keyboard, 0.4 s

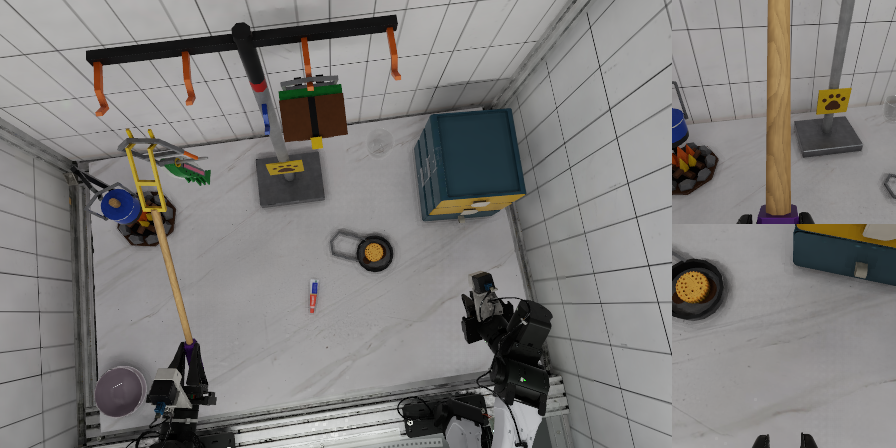R 289 972 26, -21 77 60, 95 1 31, 16. L -255 820 -68, 2 21 98, 100 -1 -2, 20. Camera 1164, 0 98 19, 100 0 0

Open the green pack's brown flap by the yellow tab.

L> x11
